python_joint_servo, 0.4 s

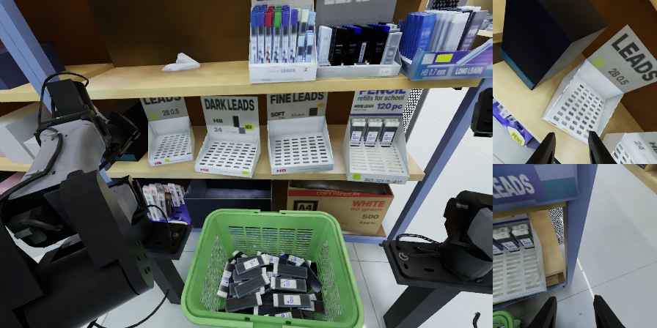R joints -16 16 41 -60 4 -2, 154 -359 201, 76 -28 -58, -30 -95 7, 39. L joints 38 21 19 -28 20 -30, 207 407 138, 84 24 -48, 51 -63 58, 34. Camera -244 -1 405, 78 17 -61, 15 -99 -8
right.servo_j([-0.275, 0.274, 0.713, -1.052, 0.072, -0.031])
right.gripper.move(0.039)
left.servo_j([0.672, 0.363, 0.325, -0.482, 0.356, -0.532])
left.gripper.move(0.034)

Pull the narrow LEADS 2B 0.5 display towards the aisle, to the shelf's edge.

right.servo_j([-0.029, 0.156, 0.624, -1.035, 0.184, -0.174])
right.gripper.move(0.038)
left.servo_j([0.627, 0.588, 0.140, 0.040, 0.311, -0.427])
